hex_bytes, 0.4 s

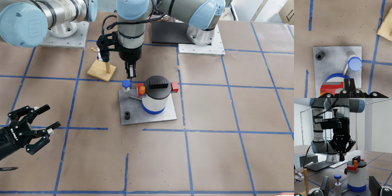R -229 574 252, 79 0 61, 61 0 -79, 64. L -8 612 442, 0 100 0, -14 0 99, 4. Camera 811, 8 87 49, 100 -9 0

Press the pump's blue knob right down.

80080080080080080046780A80AAA2800800800FFF
